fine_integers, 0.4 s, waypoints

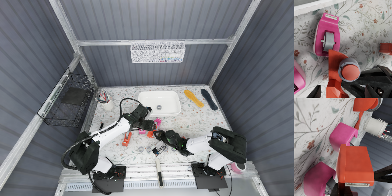R 223 12 77, 61 65 -45, 6 52 85, 9. L 247 41 129, 19 -55 -82, -45 -79 42, 58. Camera -121 66 886, 63 0 -77, -2 -100 -1
22294,1196,7703,4973,22398,12242,896,24699,4073,12895,25251,-5315,4241,5750

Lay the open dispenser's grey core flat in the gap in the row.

22293,1196,7701,4980,22389,12256,0,25201,2763,13371,24729,-5245,4865,5843
